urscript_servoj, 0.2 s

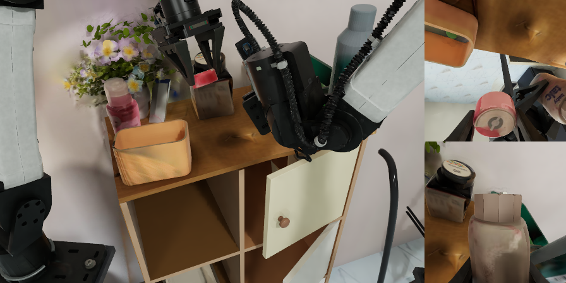R joints 61 101 38 40 52 -11, 307 -22 130, 96 12 -24, 22 -85 48, 47. L joints -28 109 102 -88 21 -70, 269 96 181, -24 -28 -93, 68 -74 5, 45. Camera -243 2 428, 79 13 -60, 12 -99 -6
servoj([1.0728, 1.7666, 0.6700, 0.6948, 0.9114, -0.1892]) # right
rq_move(129) # right
servoj([-0.4969, 1.9070, 1.7872, -1.5324, 0.3626, -1.2184]) # left
rq_move(134) # left

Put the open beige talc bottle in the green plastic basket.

servoj([0.9599, 1.6894, 0.8387, 0.3114, 0.7613, -0.1176]) # right
rq_move(251) # right
servoj([-0.5256, 1.8361, 1.6613, -1.5055, 0.2042, -1.0180]) # left
rq_move(255) # left
